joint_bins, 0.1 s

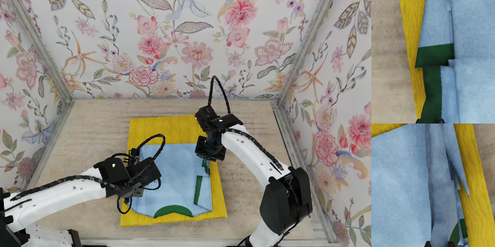R joints 28 94 84 -67 -1 41, 306 -141 157, 19 13 -97, -22 -96 -17, 12. L joints -58 81 67 -70 -27 -50, 199 126 153, 45 16 -88, -7 -98 -21, 12. Camera -133 -64 877, 64 0 -77, 0 -100 0

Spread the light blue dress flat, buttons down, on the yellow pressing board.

128 129 128 128 128 127 20 128 128 128 128 128 129 23
